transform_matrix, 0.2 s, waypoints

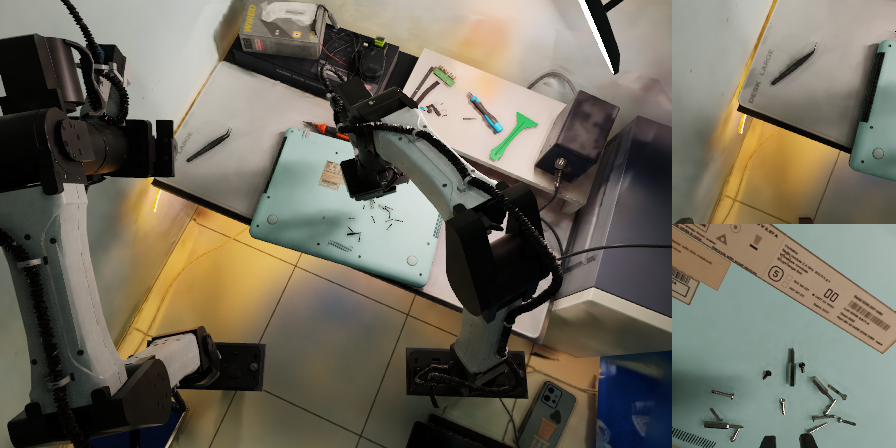R 303 -57 85, -6 -3 -100, 30 -95 1, 11. L 269 275 313, 46 0 -89, 0 -100 0, 94. Camera -15 10 892, 31 0 -95, 3 -100 1
right matrix: 0.951 0.304 -0.058 0.303 0.303 -0.952 -0.034 -0.057 -0.066 0.015 -0.998 0.085; gripper: 0.011
left matrix: 0.886 0.000 0.463 0.269 0.002 -1.000 -0.002 0.275 0.463 0.003 -0.886 0.313; gripper: 0.094

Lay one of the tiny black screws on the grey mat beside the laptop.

right matrix: 0.990 0.139 -0.003 0.300 0.139 -0.990 0.001 -0.047 -0.002 -0.002 -1.000 0.098; gripper: 0.010
left matrix: 0.886 0.000 0.463 0.269 0.002 -1.000 -0.003 0.275 0.463 0.003 -0.886 0.314
